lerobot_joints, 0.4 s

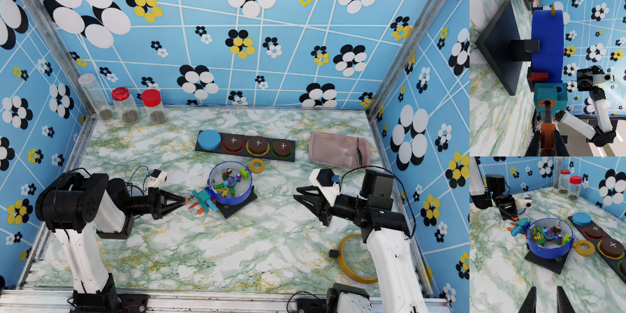R joints -10 57 41 -34 -65 -48, 250 -198 213, 44 83 -33, 88 -47 0, 19. L joints -1 117 24 83 80 -79, 284 135 85, 15 -99 -3, 1 -3 100, 12. Camera -93 -31 884, 56 1 -83, 2 -100 1
{"right_j1.pos": -10.5, "right_j2.pos": 57.3, "right_j3.pos": 41.2, "right_j4.pos": -34.3, "right_j5.pos": -64.6, "right_j6.pos": -47.6, "right_grip.pos": 20, "left_j1.pos": -0.9, "left_j2.pos": 116.6, "left_j3.pos": 23.8, "left_j4.pos": 82.7, "left_j5.pos": 80.4, "left_j6.pos": -79.3, "left_grip.pos": 13}

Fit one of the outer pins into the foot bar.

{"right_j1.pos": -10.5, "right_j2.pos": 57.3, "right_j3.pos": 41.2, "right_j4.pos": -34.3, "right_j5.pos": -64.6, "right_j6.pos": -47.6, "right_grip.pos": 19, "left_j1.pos": -2.0, "left_j2.pos": 118.0, "left_j3.pos": 24.9, "left_j4.pos": 84.0, "left_j5.pos": 79.4, "left_j6.pos": -80.4, "left_grip.pos": 0}
